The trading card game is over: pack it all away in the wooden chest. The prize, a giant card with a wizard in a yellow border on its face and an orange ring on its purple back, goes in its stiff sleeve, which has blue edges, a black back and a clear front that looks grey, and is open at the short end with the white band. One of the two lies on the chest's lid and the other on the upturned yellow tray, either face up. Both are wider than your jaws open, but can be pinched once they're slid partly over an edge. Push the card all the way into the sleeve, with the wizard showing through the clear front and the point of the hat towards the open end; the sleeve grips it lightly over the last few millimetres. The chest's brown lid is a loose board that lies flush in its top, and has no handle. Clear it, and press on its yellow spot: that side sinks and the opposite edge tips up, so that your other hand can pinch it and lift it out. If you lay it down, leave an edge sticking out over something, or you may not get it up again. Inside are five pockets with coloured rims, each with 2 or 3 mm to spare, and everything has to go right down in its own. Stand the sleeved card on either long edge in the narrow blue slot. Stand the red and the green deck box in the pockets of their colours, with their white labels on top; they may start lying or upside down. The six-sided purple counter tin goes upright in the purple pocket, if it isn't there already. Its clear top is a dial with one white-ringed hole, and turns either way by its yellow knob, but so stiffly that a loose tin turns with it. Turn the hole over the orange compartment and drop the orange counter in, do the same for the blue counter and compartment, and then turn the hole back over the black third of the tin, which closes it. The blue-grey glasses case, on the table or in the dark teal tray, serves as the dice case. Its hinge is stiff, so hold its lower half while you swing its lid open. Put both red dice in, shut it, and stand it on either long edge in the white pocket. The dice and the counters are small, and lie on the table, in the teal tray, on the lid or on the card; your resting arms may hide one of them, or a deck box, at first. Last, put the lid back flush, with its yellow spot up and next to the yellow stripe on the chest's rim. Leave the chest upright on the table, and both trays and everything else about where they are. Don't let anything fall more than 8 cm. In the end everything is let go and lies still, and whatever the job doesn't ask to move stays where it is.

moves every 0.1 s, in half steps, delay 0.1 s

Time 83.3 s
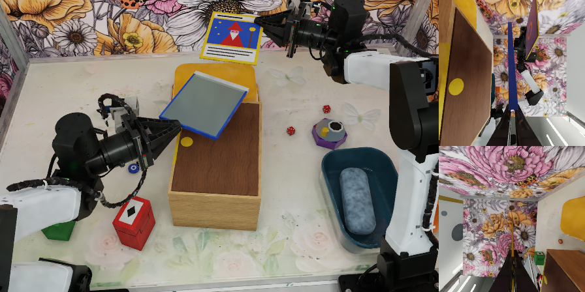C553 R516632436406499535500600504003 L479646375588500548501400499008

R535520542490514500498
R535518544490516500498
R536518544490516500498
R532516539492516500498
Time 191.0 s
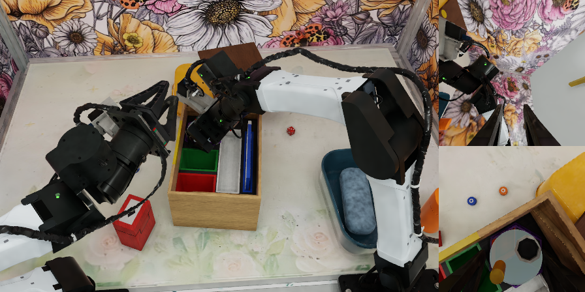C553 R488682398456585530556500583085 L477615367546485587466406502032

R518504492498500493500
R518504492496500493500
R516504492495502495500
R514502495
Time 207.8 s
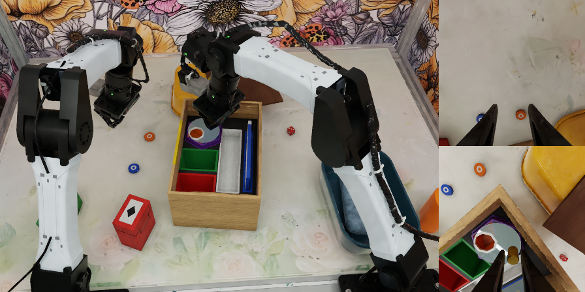C553 R494678402485598515567498574026 L434688416477597510539500592046

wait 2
R508494494497500497500
R514488487493500494500
R516462483493500494500 L500500500
R517446482494500492500 L499500498500498500500
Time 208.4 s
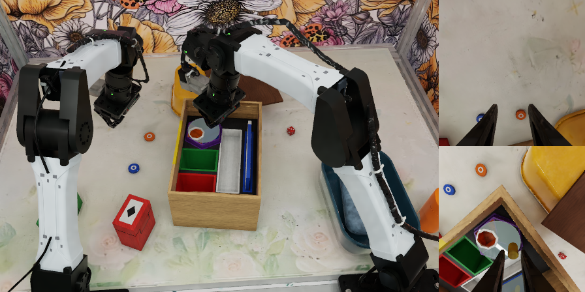C553 R495675402486598515567498574026 L434688416477597510539500592046

R524436496497502497500 L514502495500492500500
R531442508500506500500 L529506493498488500500
R533468508497506497500 L531508493498486500500
R549478520500512498500 L553512493498486500500
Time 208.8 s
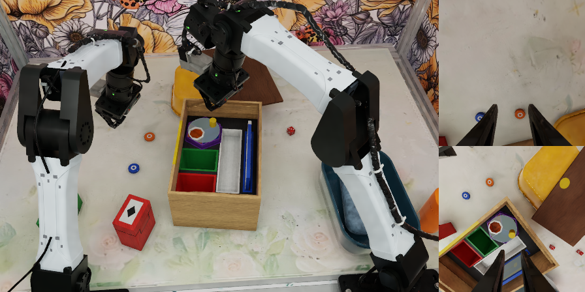C553 R496661403482597519568498573026 L436688415477597509536500593046

R558474533507516504500 L569518495500486500500
R565474539509518506500 L580526493498486501500
R572454541516518510500 L568534492495488503500
R570440542521518514500 L551536494493490502500
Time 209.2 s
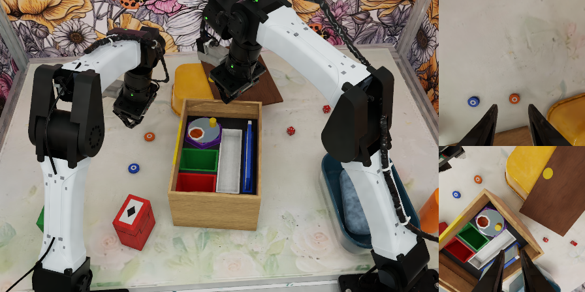C553 R506658407483596521574498567026 L449688414478597511533497594046

R572446534520518511500 L534534494493492502500
R573454529520518511500 L519528497493496502500
R576464525518520509500 L509526498493498502500
R575470521517518508500 L504526499493500504500
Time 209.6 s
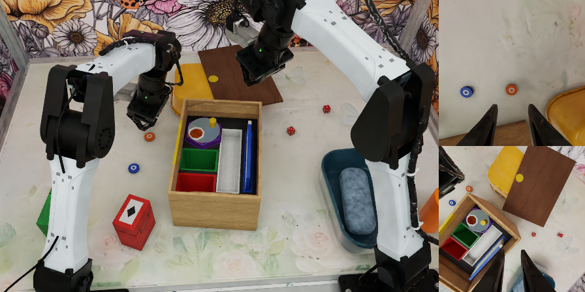C553 R519651410482594529581497559026 L452689414477597511531497595046

R550474521515514506500 L504526499493500504500
R541480516515510506500 L504526499493500502500
R536486511512510503500 L504526499493500502500
R539490508510510502500 L502524499495500503500
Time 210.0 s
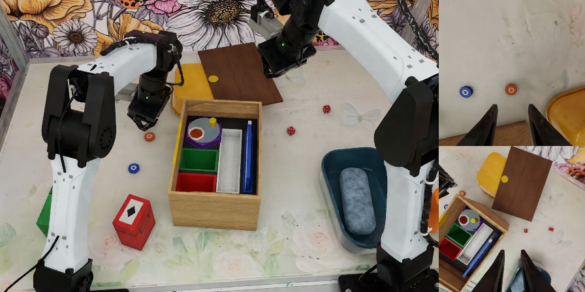C553 R527648411481592534584497554026 L453690414477597509531498595046

R540486512512510503500 L502514499
R533488510512508503500
R525490508510506502500
R521492507508506502500
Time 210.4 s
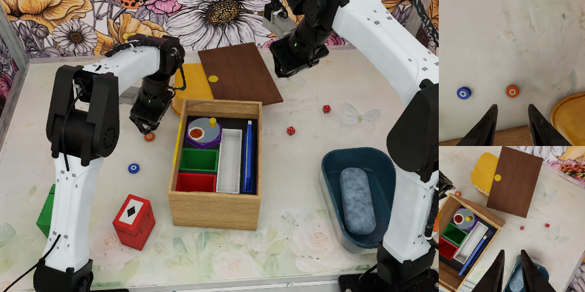C553 R533646411482591537587497550026 L453692414476597508531500595046

R521496505506506501500
R522498503506506501500
R522498501506506501500
R517496504506504501500
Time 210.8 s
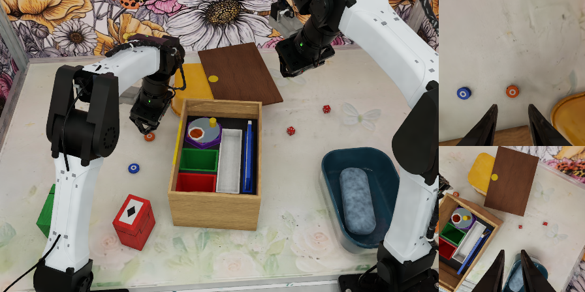C553 R535646410483591538587497548026 L453692414476597508531500595046

R511496507506502501500
R506498508506502500500
R504498507506502500500
R504500507506502500500
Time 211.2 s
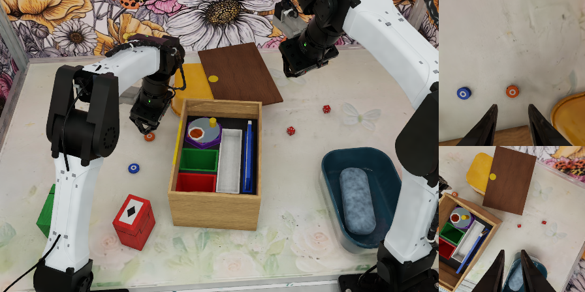C553 R536645410483591538588497547026 L453692414476597508531500595046

R504500507
R502498507
R502496507
R503496505
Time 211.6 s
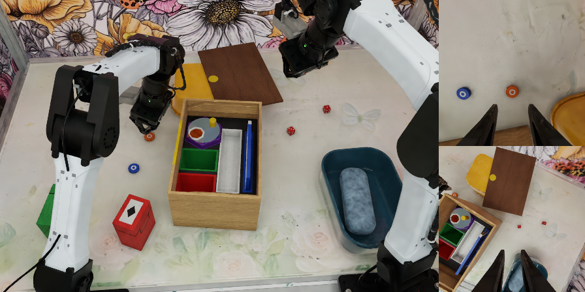C553 R536645411482590540588497547026 L453692414476597508531500595046

R505500503
R504502501
R504502501
hold
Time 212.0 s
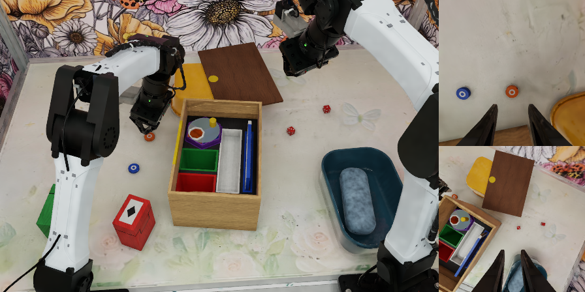C553 R537645411483590541588496547026 L453692414476597508531500595046

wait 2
L501506502
L502510507502500499500
L502524507
L503538505
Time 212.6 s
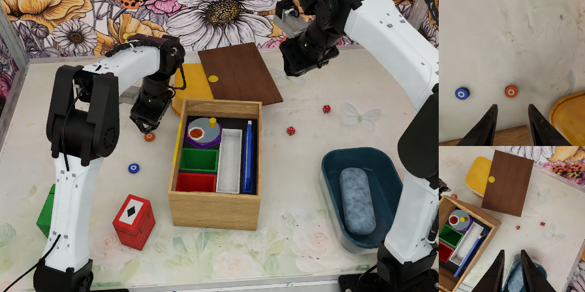C553 R537645411483590541588496547026 L453692414476597509531498595046

L500536502
L500536502
L500538500
L499542496
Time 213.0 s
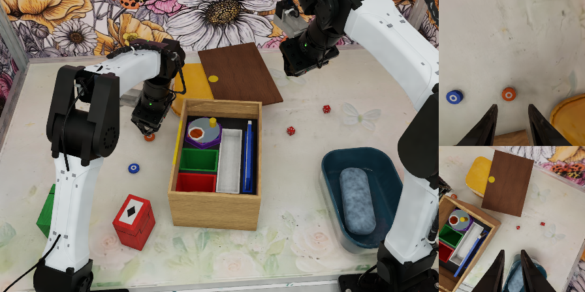C553 R537645411483590541588496547026 L453695415477597511531497595046

L497542495
L497538497
L497536497
L497530497
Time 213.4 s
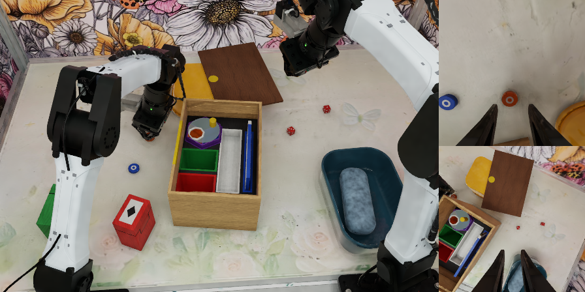C553 R537645411483590541588496547026 L453699415477597511531497595046

L496530493493500502500
L496528491493500502500
L496526491493500502500
L496522493493500502500
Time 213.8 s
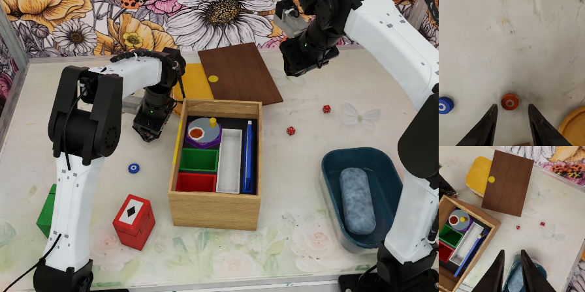C553 R537645411483590541588496547026 L453701414476597510531497595046

L496520493
L496520493
L497516495
L497516495
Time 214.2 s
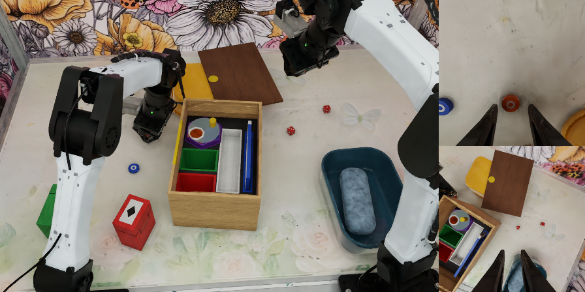C553 R537645411483590541588496547026 L453702414476597510531498595046

L497514495
L499506498
hold
hold
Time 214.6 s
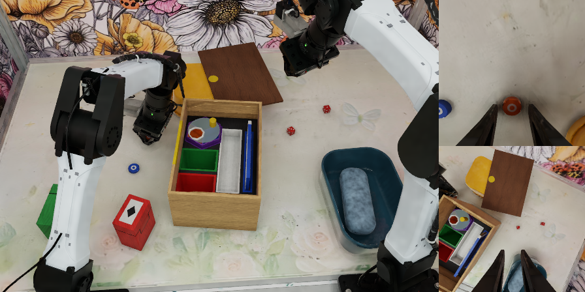C553 R537645411483590541588496547026 L453703414476597508531499595046

L499502498498500500460
L499502498498500500460
L502502500500500498474
L502502500500500498475
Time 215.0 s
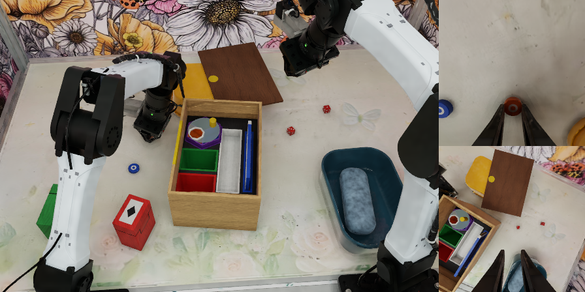C553 R537645411483590541588496547026 L453703413475597508531500595026

L502502500500500498475
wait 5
L498492491496500501490
L496482483493500502490
L499446481491500502490
L501410478489500503490
L514368485496500501490
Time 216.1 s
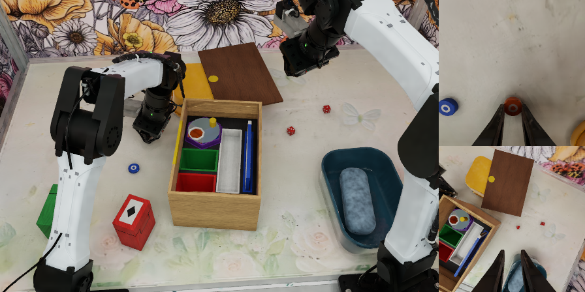C553 R537645411483590541588496547026 L452701412475597505531503595026

L522346485500500500490
L536340472504500499490
L547334460509502498490
L565346446512504495490
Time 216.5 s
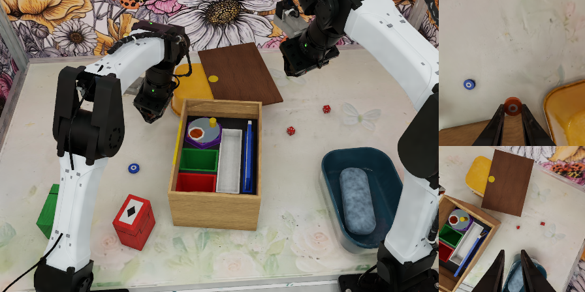C553 R537645411483590541588496547026 L457683414476597508532500595026

L577350441516506494490
L579382437516508494490
L577412439514508493490
L568434441510508494490
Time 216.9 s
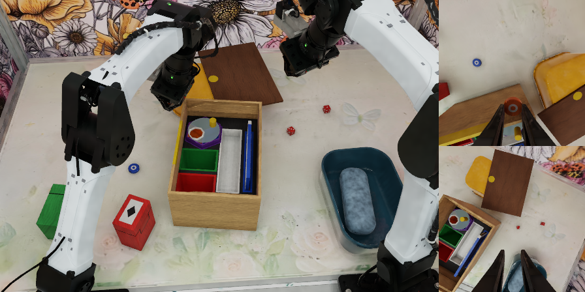C553 R537645411483590541588496547026 L473666407480597516539493592026

L541450459509502496490
L539470460503504497490
L539480460500506498490
L534484463
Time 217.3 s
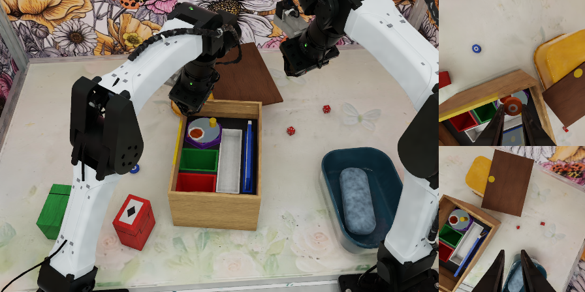C553 R537645411483590541588496547026 L481666402481597517542492590026

L524500471496504501490
L509512482495502503490
L500516490495500503490
L498522491495500505490
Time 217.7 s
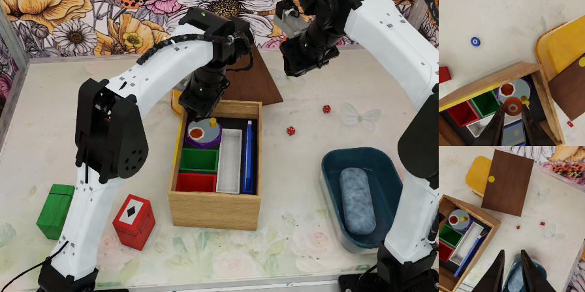C553 R537645411483590541588496547026 L485667399481597517545494589026

L497520497
L497518497496500501490
L496514499
L498508500
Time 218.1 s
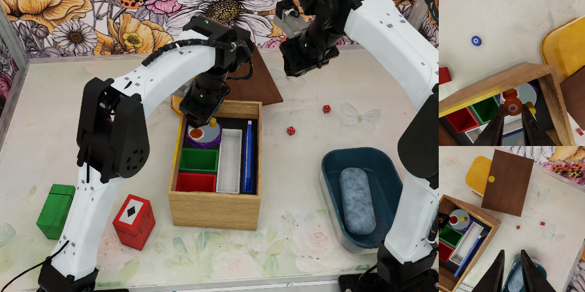C553 R537645411483590541588496547026 L485672398479597514545497589026

L495510497498500501490
L491510496495500503490
L491508496
L491504496
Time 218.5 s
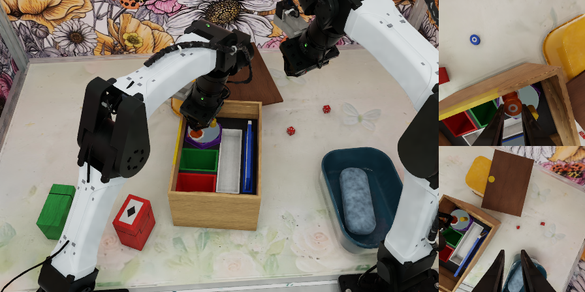C553 R537645411483590541588496547026 L485674398478597513545498589026

L493500494
L495496495
L495494495
L495494495
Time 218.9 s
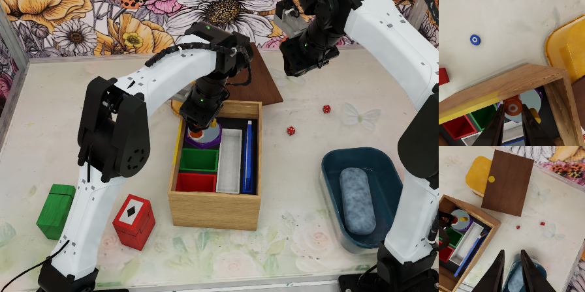C553 R537645411483590541588496547026 L484675398478597512545499589026

L495492497
L495492497
L495492497
L497492495
L497492495
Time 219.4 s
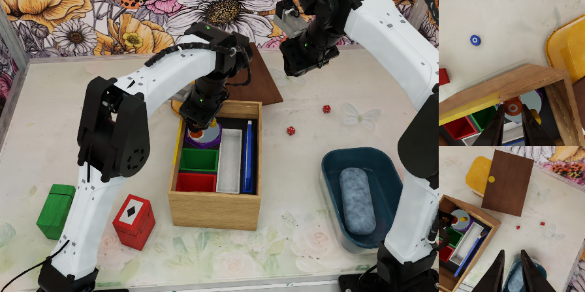C553 R537645411483590541588496547026 L484675398478597512545500589026

L497494495
L499494498
L500494498
L500492500
L500492500
L500492500
L502492500
L502494500
L502494500
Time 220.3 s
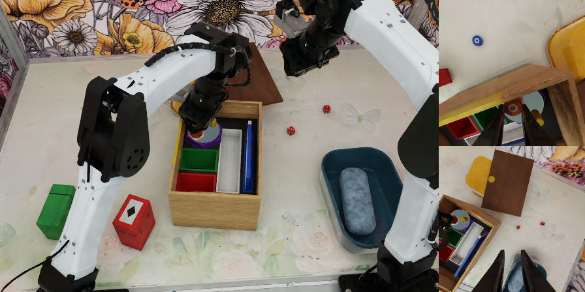C553 R537645411483590541588496547026 L484675397477597511545501589026

L502496500
hold
hold
hold
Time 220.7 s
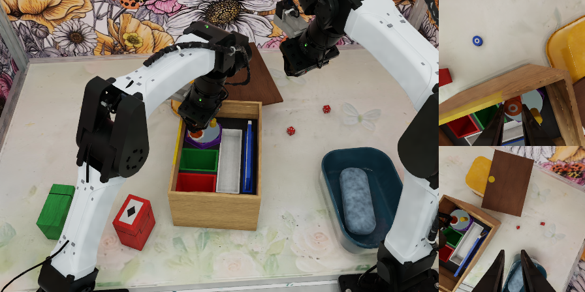C553 R537645411483590541588496547026 L484674397478597511545500589026

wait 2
L500504500
L500508500
L502514500
L504516501
L503516503
L503512505
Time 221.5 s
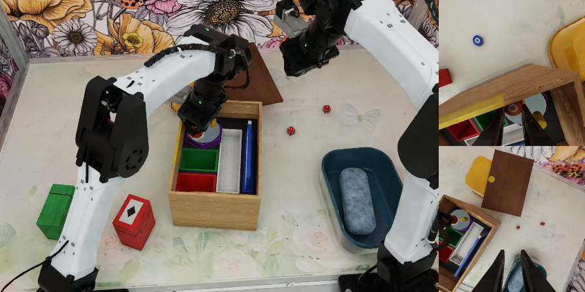C553 R537645411483590541588496547026 L483676397477597510545501589026

L505508505
L505504505
L503502503
L503502503
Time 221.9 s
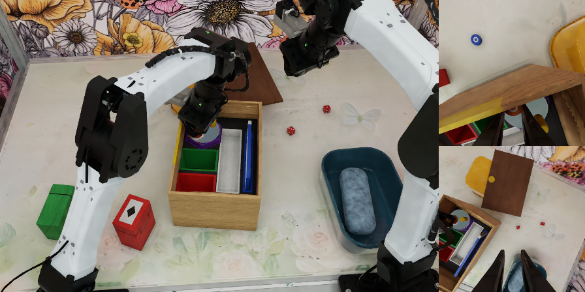C553 R537645411483590541588496547026 L483677397477597511545501589026

hold
hold
hold
hold
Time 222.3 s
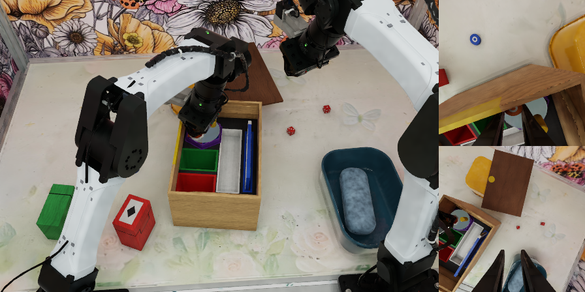C553 R537645411483590541588496547026 L484678397477597511545500589026

hold
hold
hold
hold
L500500498
L503500497
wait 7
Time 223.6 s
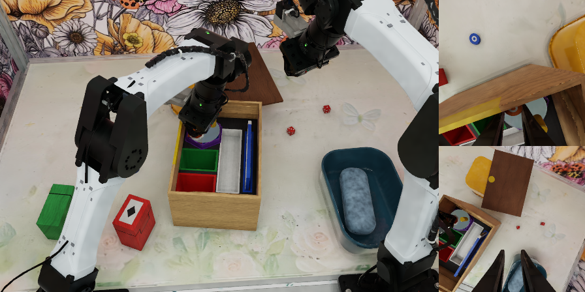C553 R537645411483590541588496547026 L484678397478597511545500589026

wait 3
L498500500500500502514
L500500500500500502513
L498500500500500502511
L498500500
hold
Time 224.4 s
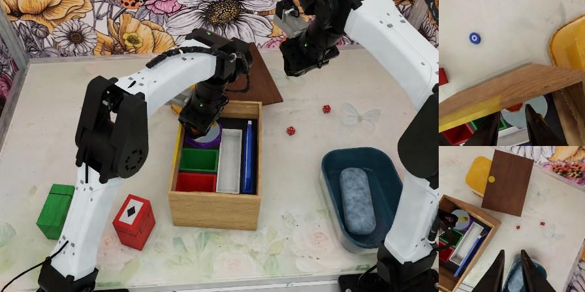C553 R537645411483590541588496547026 L484678397478597511545500589037

hold
hold
hold
L501500504
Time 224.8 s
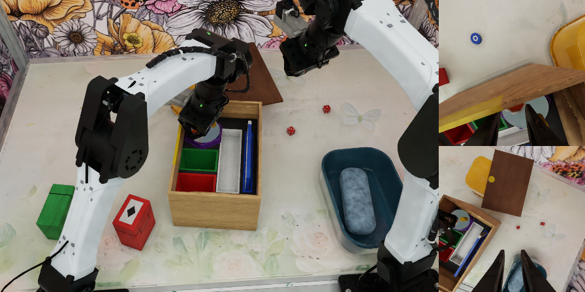C553 R537645411483590541588496547026 L484678397477597511545500589037

L501500504
hold
L498506501
L498506501
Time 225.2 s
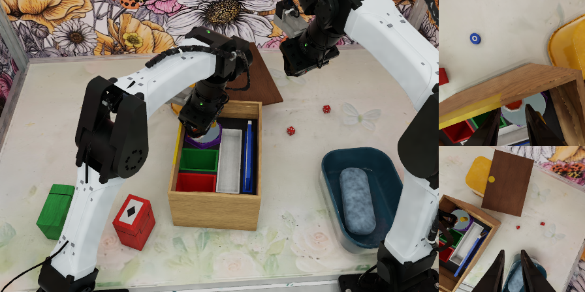C553 R537645411483590541588496547026 L484677397477597512545500589037

L498506501
L498506500
L498506501
L498506500
L500506500
L500506500
L500506500
L500504500
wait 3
L497490495498500500500
L492482492496498501500
R498498501501498502500 L499454496502500499500
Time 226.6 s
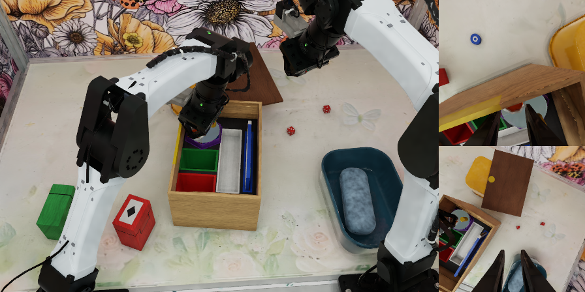C553 R537645411483590541588496547026 L484677397477597511545501589037

R495496503 L504432501510500494500
R471500507507488506500 L501414513520504486500
R450502512510478511500 L497400520529510482500
R405516509515460516500 L464416530531514483500
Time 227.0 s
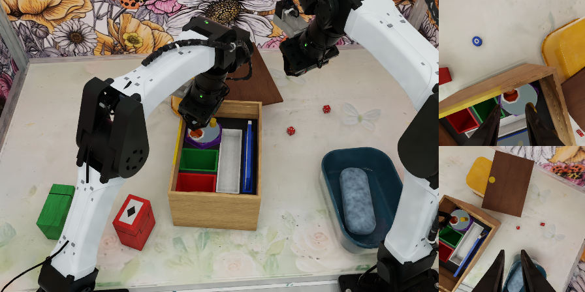C553 R536644412481589542587496549026 L485669398480597516545495589037

R371534503516446518500 L432438541530518487500
R349554487516438518500 L400490539518518494500
R344560480516436520500 L391528541512518501500
R360560474516442518500 L397552526505520503509
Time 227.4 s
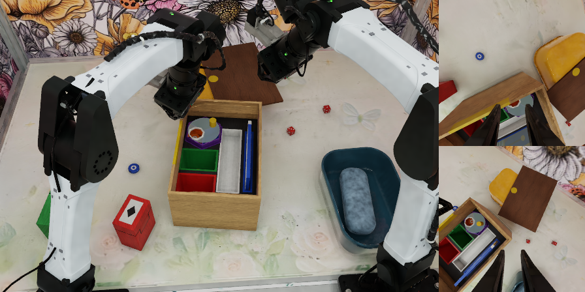C553 R520650411466585541574498567026 L472665400483596522549489587037

R373556473518446519500 L406556514506522501509
R394556470515454516500 L411552503506520500506
R409558469513460516500 L413550495506520500500
R436556474508472510500 L419550486507518498500
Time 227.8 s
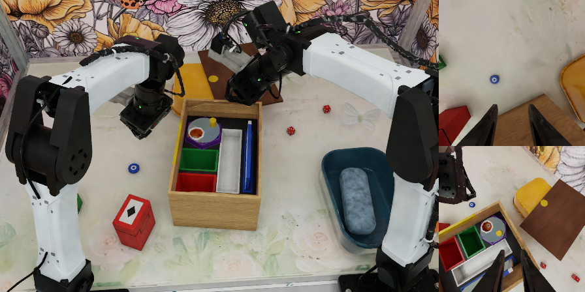C553 R503660406451580534555498584026 L453679397478596516554498584046

R457554475502480507500 L422554474502516499500
R473536483501488504500 L441542473503510497500
R483524485499492504500 L458528477503506495500
R486516488500494502500 L485506494508506494500
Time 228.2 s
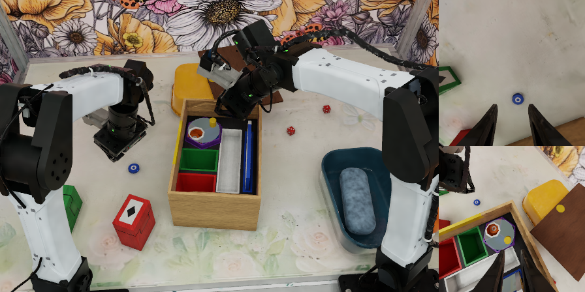C553 R498666404447579532548497588026 L438691389476596510556506582046

R489516487498494501500 L499492506510506492500
R489516485498494501500 L505486512510506492500
R489516485498494501500 L506488510510504492500
R489516485498494501500 L506488508508502492500
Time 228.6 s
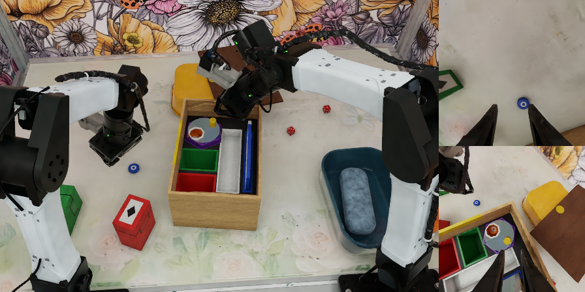C553 R498666404447578532548497588026 L437692388476596511557505582046

R489516485496496501500 L504488507508502494500
R491514487 L505488505508502494500
R493506494 L503494503
R497506497
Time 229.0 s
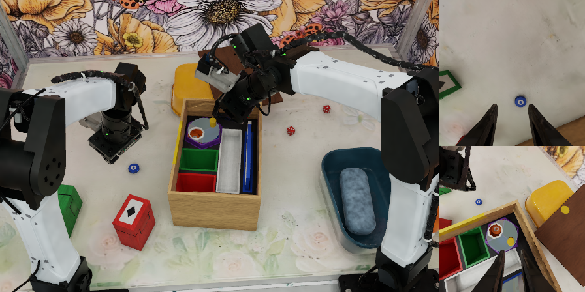C553 R496667402446579530546498589026 L438690389479597515558501581046

R500504500
hold
hold
hold
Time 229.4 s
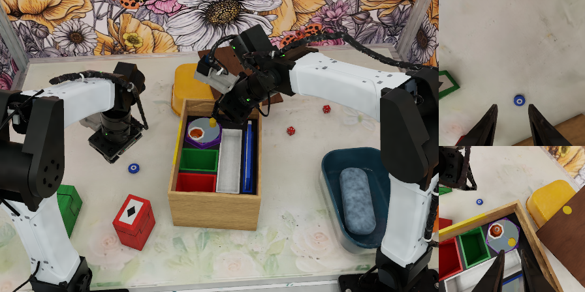C553 R496668402446579529546499589026 L438690389480597515559500581046

hold
R497504503501500502500
R492506506
R488518507
R484526508503502503500
R486518505
